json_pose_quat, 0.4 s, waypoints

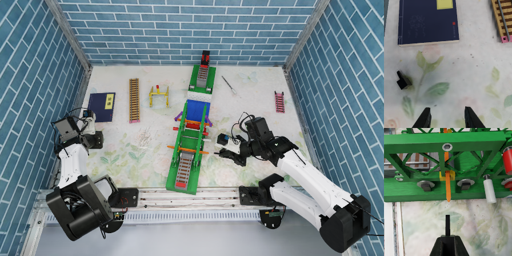R 144 -132 129, 15 68 -72, 97 -22 0, 13. L 239 394 91, 61 5 -79, 1 -100 -5, 38. Camera -171 13 890, 49 -3 -87, -1 -100 2
{"right": {"position": [0.144, -0.132, 0.129], "rotation": [0.235, -0.725, -0.578, -0.293], "gripper": 0.013}, "left": {"position": [0.239, 0.394, 0.091], "rotation": [0.026, -0.947, 0.002, -0.321], "gripper": 0.038}}

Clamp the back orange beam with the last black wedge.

{"right": {"position": [0.147, -0.113, 0.130], "rotation": [0.245, -0.716, -0.581, -0.301], "gripper": 0.000}, "left": {"position": [0.254, 0.448, 0.083], "rotation": [0.096, -0.914, -0.161, -0.360]}}
